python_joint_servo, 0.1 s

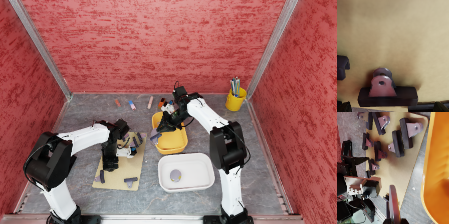R joints 23 120 103 -60 -44 18, 367 -26 153, -12 69 -71, 12 -70 -70, 7. L joints -26 105 65 -59 -9 50, 260 208 40, -7 21 -98, -97 -24 2, 79. Camera -128 -62 888, 63 0 -77, 0 -100 0
right.servo_j([0.395, 2.099, 1.804, -1.055, -0.771, 0.322])
right.gripper.move(0.007)
left.servo_j([-0.445, 1.826, 1.142, -1.038, -0.153, 0.868])
left.gripper.move(0.079)

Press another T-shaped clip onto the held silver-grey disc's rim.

right.gripper.move(0.000)
left.servo_j([-0.443, 1.850, 1.105, -0.948, -0.155, 0.877])
